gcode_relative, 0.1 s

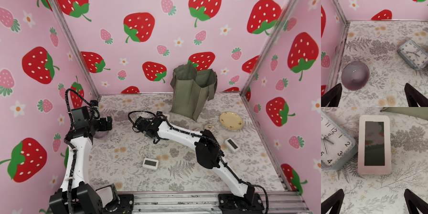R 350 82 89, 55 -14 -82, -21 -98 3, 95. L 339 377 229, 76 0 -65, 0 -100 0, 95. Camera -135 56 886, 65 2 -76, 0 -100 -2

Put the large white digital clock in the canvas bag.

T1 G91 G1 X4.9 Y-0.3 Z-6.4 A0.0 B0.0 C0.0 S95.2
T2 G91 G1 X0.0 Y0.0 Z0.0 A0.0 B0.0 C0.0 S95.2
